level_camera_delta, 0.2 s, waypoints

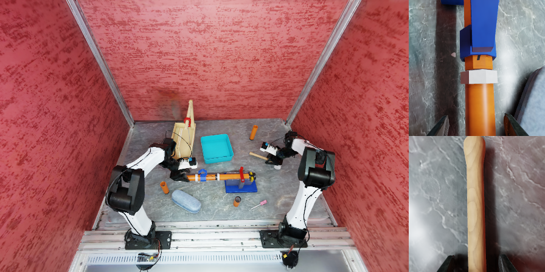R 390 872 535, -40 89 21, 45 0 89, 43. L -92 798 392, 60 79 -12, -2 -13 -99, 52. Camera 888, 0 77 64, 100 0 0

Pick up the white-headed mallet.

R499499501500500500496 L503512494496500501499
